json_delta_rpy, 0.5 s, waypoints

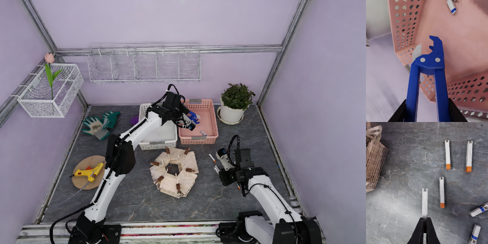R 227 -234 55, 40 35 -85, 44 -88 -15, 6. L 548 -78 131, 58 -48 -65, -32 61 -73, 47. Camera -136 -53 874, 64 -1 -77, -2 -100 0

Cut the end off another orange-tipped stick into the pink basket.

{"right": {"position": {"x": -12.5, "y": -3.1, "z": -27.4}, "rotation": {"roll": -5.0, "pitch": -7.7, "yaw": 4.1}, "grip": 0.00}, "left": {"position": {"x": -0.3, "y": 0.3, "z": -0.5}, "rotation": {"roll": 0.2, "pitch": 0.1, "yaw": -0.1}, "grip": 0.49}}
